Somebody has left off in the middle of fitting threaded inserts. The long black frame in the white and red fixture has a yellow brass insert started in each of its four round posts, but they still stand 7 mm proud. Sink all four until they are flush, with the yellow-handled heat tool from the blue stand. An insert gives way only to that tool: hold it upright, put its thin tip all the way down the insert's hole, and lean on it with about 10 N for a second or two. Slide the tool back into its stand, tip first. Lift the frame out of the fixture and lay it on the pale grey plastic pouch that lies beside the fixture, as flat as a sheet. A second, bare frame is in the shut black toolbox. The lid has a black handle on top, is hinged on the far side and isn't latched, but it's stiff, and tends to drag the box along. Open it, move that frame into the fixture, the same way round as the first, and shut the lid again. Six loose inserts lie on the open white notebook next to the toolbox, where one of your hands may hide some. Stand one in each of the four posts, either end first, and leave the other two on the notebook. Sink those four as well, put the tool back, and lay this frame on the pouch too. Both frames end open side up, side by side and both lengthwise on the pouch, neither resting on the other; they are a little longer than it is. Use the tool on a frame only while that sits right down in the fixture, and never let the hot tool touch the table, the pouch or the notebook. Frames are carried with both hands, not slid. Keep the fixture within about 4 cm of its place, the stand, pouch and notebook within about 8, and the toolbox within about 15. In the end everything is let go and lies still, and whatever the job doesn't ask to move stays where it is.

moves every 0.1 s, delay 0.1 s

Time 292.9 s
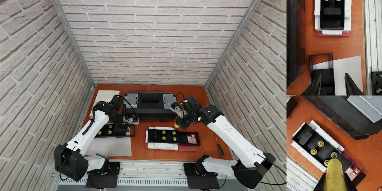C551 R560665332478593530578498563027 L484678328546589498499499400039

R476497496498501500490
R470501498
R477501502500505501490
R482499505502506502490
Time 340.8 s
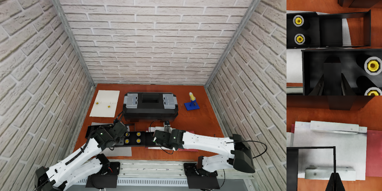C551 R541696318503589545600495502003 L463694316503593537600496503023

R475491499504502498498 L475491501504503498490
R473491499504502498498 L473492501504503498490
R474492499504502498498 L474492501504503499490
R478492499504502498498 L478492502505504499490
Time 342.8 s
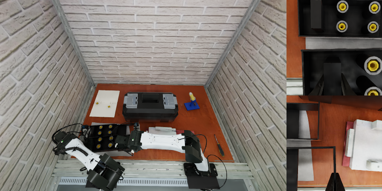C551 R499696314507590543599490507003 L421698309507594534599489507023

R487528500506503500498 L487521508508504503490
R495528501506503500498 L497522508508504502490
R496525502507502501498 L496516509508503502490
R493521504507502502498 L493509510508503504490
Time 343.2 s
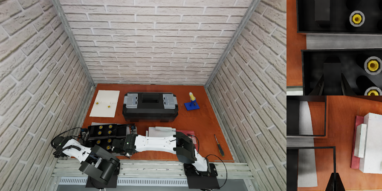C551 R496705313509590543599487506003 L419709308510594534599487507023

R493518504507502502498 L492505511508503504490
R494514504507502502498 L494503511508503504490
R494513504507502502498 L494501510508503503490
R495511504506502501498 L495501510507503503490
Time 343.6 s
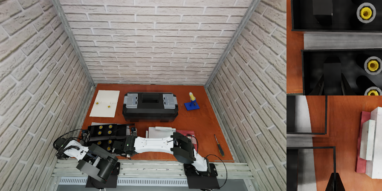C551 R495710313507590544599489506003 L418713308509593535599488507023

R496512502505502501498 L496504508506503502490
R498513501504502500498 L497505507506503502490
R499514500504502500498 L498507506505502502490
R498511499503502500498 L499506505504503501490
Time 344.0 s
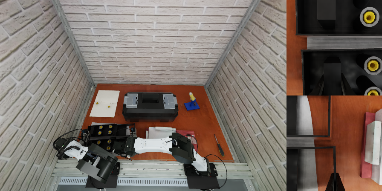C551 R494712314506588546599490506003 L416714309507592538599490506023

R500508498 L501505503503503501490
R500507497 L501504502502502500490
R501507497 L501504501
R501507497 L501504501
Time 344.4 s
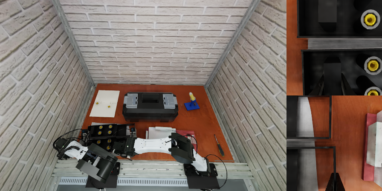C551 R493712315506588548599491505003 L416714310506592539599491506023

R501507496 L501504501
R501507497 L501504501
R501507497 L501504500
R501506498 L501504500
R501506498 L501504499
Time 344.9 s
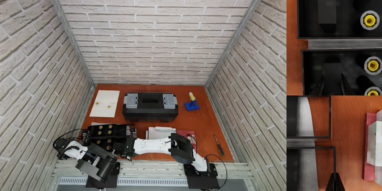C551 R493712315506587548599491504003 L416714311506591540599491505023

R501506498 L501504499
R501506498 L501504499
R501506498500500499514 L501504499501501500506
R501506498500500499511 L501504499
R501505498500500498508 L502504500
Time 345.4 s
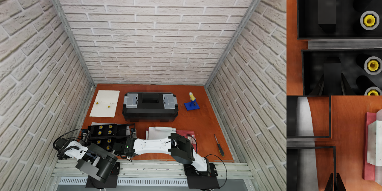C551 R493713314506587548599491504009 L416714311506591540599491505023

L502504500
R500493502 L501504500
R500492502 L501504499
R500492502500500501513 L501504499501501500514
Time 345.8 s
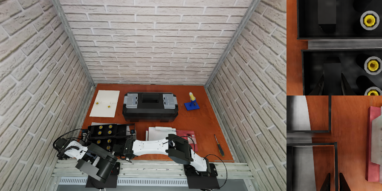C551 R494716314508587548599489504014 L416714311506591540599491505023

R500492502500500501512 L501504500501501500514
R499492502500500501507 L500501500501501501510
R499492502 L495495504503501503500
R498493502 L495494504503501503500
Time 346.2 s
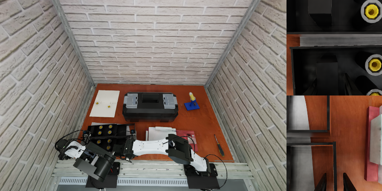C551 R494716313509587548599488504025 L418717309510592538599488505036

R498493502 L496494504502501502500
R498475502 L497482503502500501508
R498457502 L497470503502500501508
R503443503 L499451505
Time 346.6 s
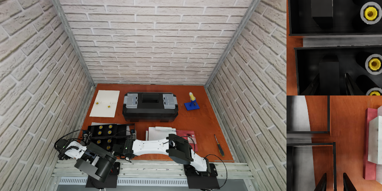C551 R493711314508587548599489504025 L416713310506592539600491504043

R513440504 L505441506
R530456506 L513449512500500496500
R541472509500499496500 L520462517499500493500
R544486512499499495500 L523476518497498491500
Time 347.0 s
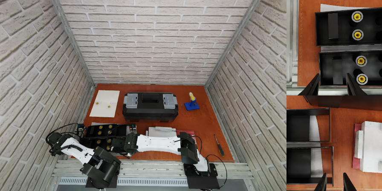C551 R497693315503587549600494504025 L415696315503591542600497500043

R544492512499499495500 L519480518497496492500
R536494512500499496500 L512481518497494495500
R531495509500498497500 L508484516497494496500
R524496508 L505487513497494497500
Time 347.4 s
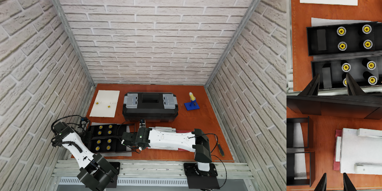C551 R509688319507587548600491503025 L420691321508591542600492498043

R516500506 L502491509497494498500
R512502505 L502492508498494499500
R511504504 L502493507498495499500
R511504504 L501492508499496499500
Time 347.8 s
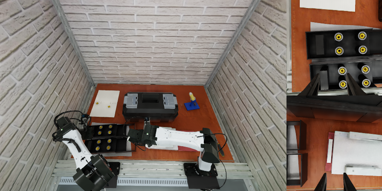C551 R515685320507587548599490504025 L422688324508591541600491501043

R510502505 L500492507499497500500
R508502504 L500493507499497500500
R508503504 L500493507499497500500
R508504503 L500493507499497500500
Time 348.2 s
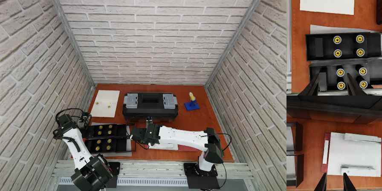C551 R519684321507587548599490504025 L423686326508591541599490502043

R507504503 L500494506
R504505502 L500495504
R502506502 L499496503
R501508501 L498497502
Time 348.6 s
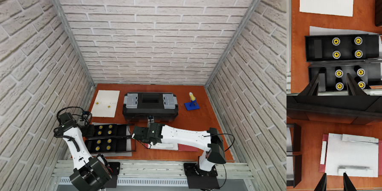C551 R521683322507587548599490504025 L423685327508591541599490502043

R501508501 L498497502
R500508501 L498498502
R500507501 L498497502
R500506501 L499498501
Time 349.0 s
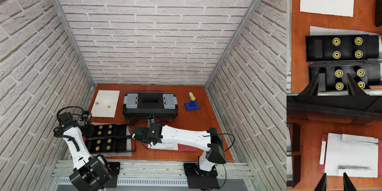C551 R521684322507587548599489504025 L423685327508591540599490503043

R499504501
R499502500
hold
hold
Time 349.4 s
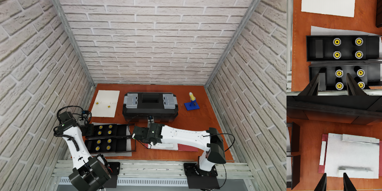C551 R521685322507587548599490505025 L423685327508591540599490504043

hold
hold
hold
hold
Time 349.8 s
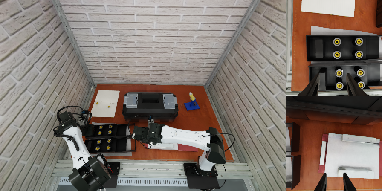C551 R521685322507587548599490505025 L423685327507591540599490505043

hold
hold
hold
hold
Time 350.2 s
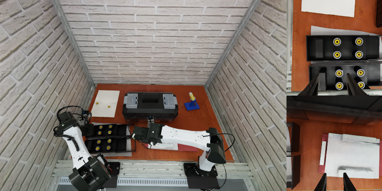C551 R521685322507587548599490505025 L423685327507591540599490505043

hold
hold
hold
hold
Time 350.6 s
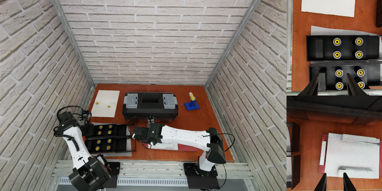C551 R521685322507587548599490505025 L423685327507591540599490505043

done
